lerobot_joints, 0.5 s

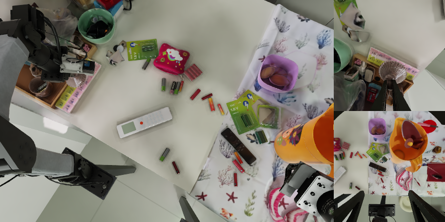R joints -13 77 98 -84 -7 -12, 276 -275 303, 45 1 -89, 1 -100 -1, 92. L joints 38 94 76 -67 7 103, 258 405 129, 15 -3 -99, -90 -41 -12, 13. Camera 155 -8 758, 22 13 -97, 49 -87 0
{"right_j1.pos": -13.4, "right_j2.pos": 77.4, "right_j3.pos": 97.7, "right_j4.pos": -83.9, "right_j5.pos": -6.7, "right_j6.pos": -12.2, "right_grip.pos": 100, "left_j1.pos": 37.6, "left_j2.pos": 93.6, "left_j3.pos": 76.1, "left_j4.pos": -67.0, "left_j5.pos": 6.8, "left_j6.pos": 103.2, "left_grip.pos": 14}

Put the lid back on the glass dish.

{"right_j1.pos": -13.4, "right_j2.pos": 77.4, "right_j3.pos": 97.7, "right_j4.pos": -83.9, "right_j5.pos": -6.7, "right_j6.pos": -12.2, "right_grip.pos": 100, "left_j1.pos": 54.5, "left_j2.pos": 94.5, "left_j3.pos": 81.1, "left_j4.pos": -67.5, "left_j5.pos": 3.2, "left_j6.pos": 84.0, "left_grip.pos": 0}
